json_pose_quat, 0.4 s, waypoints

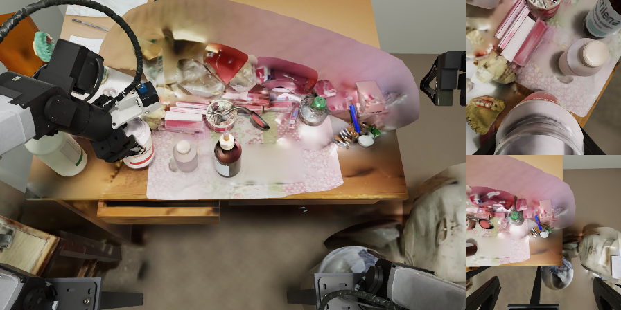R 270 -360 324, 48 -2 -87, -2 -100 1, 93. L 295 148 108, 19 -39 -90, -88 -48 2, 63. Camera 1 -25 720, 38 -3 -92, -2 -100 3
{"right": {"position": [0.270, -0.360, 0.324], "rotation": [0.009, 0.968, -0.007, 0.250], "gripper": 0.093}, "left": {"position": [0.295, 0.148, 0.108], "rotation": [0.122, 0.840, -0.496, 0.182], "gripper": 0.063}}

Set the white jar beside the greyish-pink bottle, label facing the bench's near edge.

{"left": {"position": [0.289, 0.134, 0.107], "rotation": [0.172, 0.708, -0.659, 0.190], "gripper": 0.022}}
